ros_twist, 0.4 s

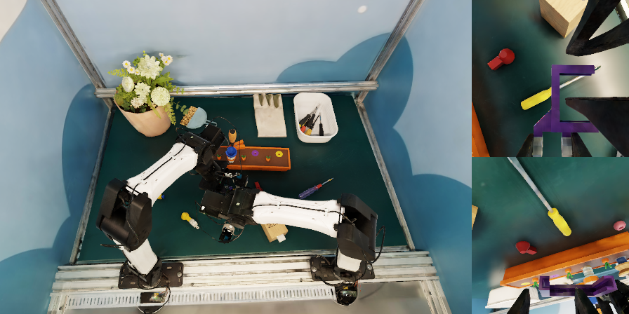R 203 15 128, 52 -6 -85, 40 90 18, 41. L 249 62 130, -18 -42 -89, -92 39 0, 30. Camera -88 44 935, 49 -2 -87, -3 -100 1

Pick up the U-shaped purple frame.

right_twist: {linear: {x: -0.001, y: -0.001, z: -0.001}, angular: {x: 0.00, y: 0.00, z: 0.00}}
right_gripper: {position: 0.040}
left_twist: {linear: {x: 0.000, y: 0.000, z: 0.000}, angular: {x: 0.00, y: 0.00, z: 0.00}}
left_gripper: {position: 0.000}
